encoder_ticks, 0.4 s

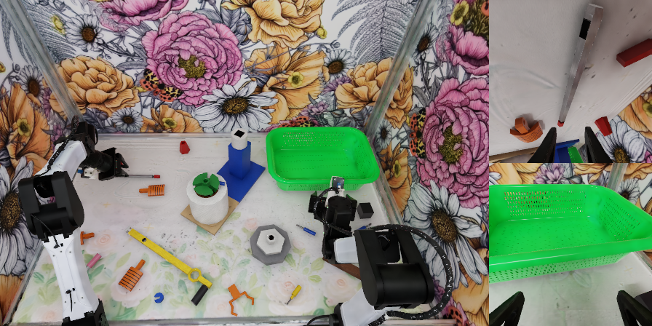R joints 1 89 21 47 14 2, 385 -339 86, 91 -22 -35, -22 -97 6, 92. L joints 14 133 113 -53 25 -86, 521 356 60, 36 -35 -87, 93 16 32, 28. Camera -145 -50 876, 65 -1 -76, -2 -100 0
2055,3066,2286,2586,2202,2070,92,2203,3561,3337,1447,2328,1066,28

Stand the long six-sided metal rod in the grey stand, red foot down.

2055,3066,2286,2586,2202,2070,92,2199,3576,3351,1422,2343,1056,28
